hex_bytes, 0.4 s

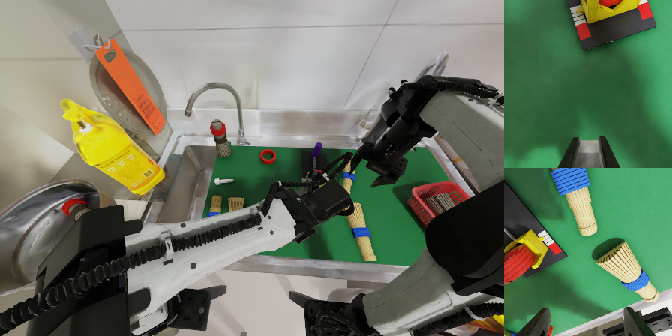R 306 416 241, -7 99 -9, 75 -1 -66, 59. L 122 480 170, 23 87 43, 88 0 -47, 15. Camera 556, -3 83 56, 100 3 0

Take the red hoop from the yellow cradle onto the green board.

8CA3D48C67EC92F3695C371C9149047988517C8FFF
